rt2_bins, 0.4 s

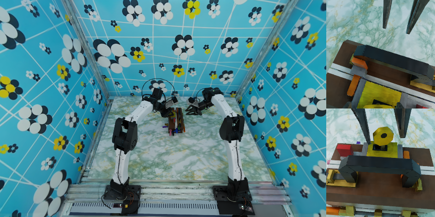R 469 -90 146, -7 84 -53, 100 9 1, 28. L 463 22 154, 22 -67 -71, -95 -31 0, 44. Camera -118 69 883, 64 1 -77, 1 -100 -1

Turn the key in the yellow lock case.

0 128 128 128 128 128 128 175 128 128 128 127 128 128 133
